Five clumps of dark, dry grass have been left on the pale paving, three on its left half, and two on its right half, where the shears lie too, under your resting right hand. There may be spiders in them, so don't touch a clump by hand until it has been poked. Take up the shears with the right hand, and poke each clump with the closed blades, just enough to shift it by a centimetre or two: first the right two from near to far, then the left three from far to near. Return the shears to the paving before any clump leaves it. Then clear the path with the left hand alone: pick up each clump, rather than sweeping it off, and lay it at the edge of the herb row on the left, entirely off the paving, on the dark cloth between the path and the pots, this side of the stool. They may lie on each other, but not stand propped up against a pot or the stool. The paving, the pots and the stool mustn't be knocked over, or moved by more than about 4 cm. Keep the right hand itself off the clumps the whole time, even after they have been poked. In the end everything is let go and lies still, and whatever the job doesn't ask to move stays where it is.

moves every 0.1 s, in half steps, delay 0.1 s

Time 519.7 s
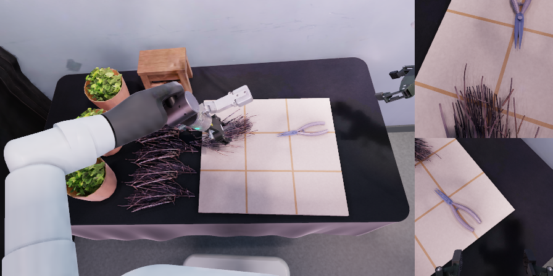C565 R592650353455581537564501577069e618590249 L489703351540590519535504406050e416604291

L288494514500458494490e392460437
L315494495500460494490e408468435
L352496486500464494490e427478440
L394496485500472494490e448486452
L439498487500484496490e469492470
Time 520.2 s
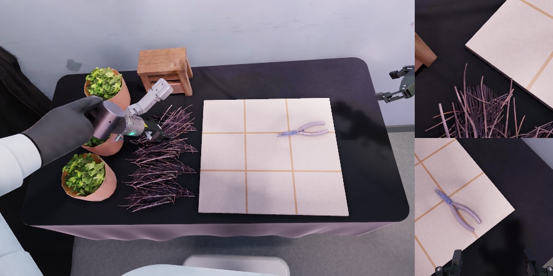C565 R592650353455581537564501577069e618590249 L444702352536588531564501423050e393596277

L475500494500494498490e487498487
L494500499
hold
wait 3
L500518500
L500536500
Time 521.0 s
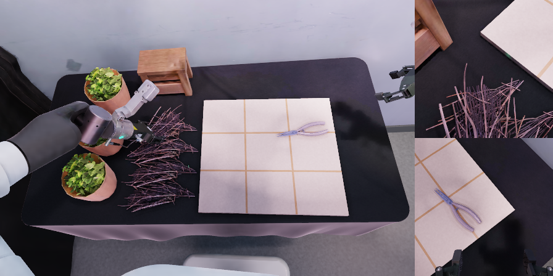C565 R592650353455581537564501577069e618590249 L439702351536588533568500427050e389596273

L502540498
L502534498e498536500
L502520500500500500514e496528494
L502510496498498498512
L500504496498500500510
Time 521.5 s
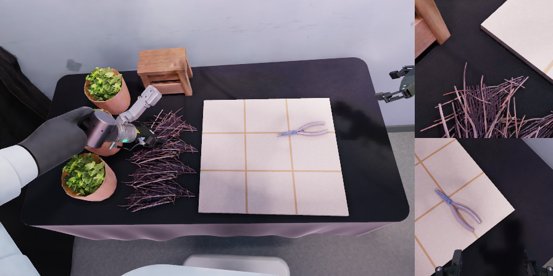C565 R592650353455581537564501577069e618590249 L439708351536587533568500427055e390601274

hold
hold
hold
hold
L500476500
L500450500
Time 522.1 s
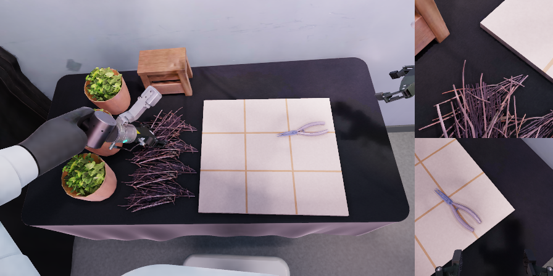C565 R592650353455581537564501577069e618590249 L439708351535588532568499427060e389600274

L512414503502500500509
L526396504502500498509
L535386507504500498506e482466475
L533386505e486468477
L522430504
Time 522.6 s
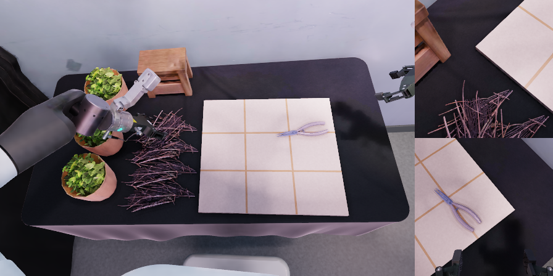C565 R592650353455581537564501577069e618590249 L443687350535588532568499427068e386593270

L510470505
L498498500
hold
hold
hold
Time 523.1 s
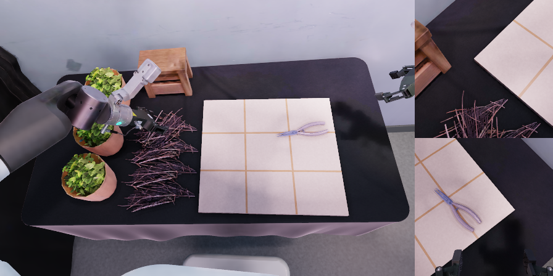C565 R592650353455581537564501577069e618590249 L445681351535588533568500426068e385591268

hold
hold
hold
hold
hold
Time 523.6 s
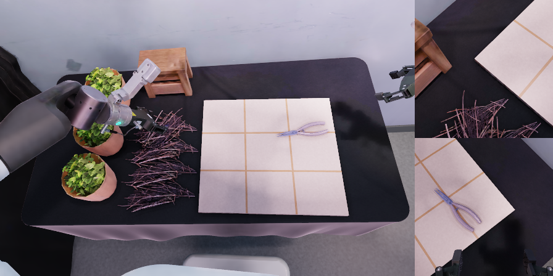C565 R592650353455581537564501577069e618590249 L445681351535588533568500427068e385591268

hold
hold
hold
hold
hold
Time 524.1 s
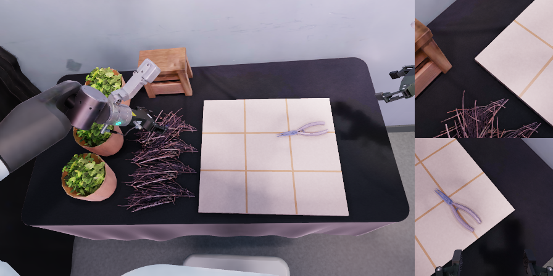C565 R592650353455581537564501577069e618590249 L445681351536588533568500427068e385591268

done
